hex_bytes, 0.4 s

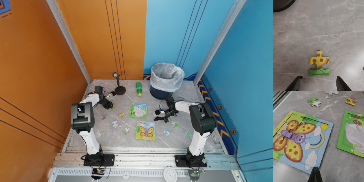R 146 843 395, -78 59 -19, -24 -1 97, 0. L -238 843 544, 31 90 32, 69 2 -72, 53. Camera 897, 0 77 64, 100 1 0

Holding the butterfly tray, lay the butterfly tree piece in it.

7AC7FC836800800800FFF7D080785B7FA8067F46DE
